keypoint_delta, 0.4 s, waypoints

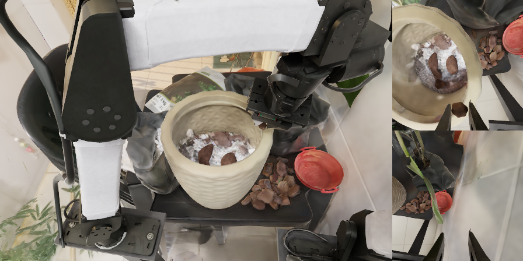R 322 220 368, 13 88 45, 95 -24 18, 28. L 106 363 310, -11 95 30, 94 20 -27, 19. Camera 707, -6 77 63, 100 8 0

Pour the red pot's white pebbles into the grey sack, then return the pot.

R503485506501495508495501500 L550520480483496506517504494
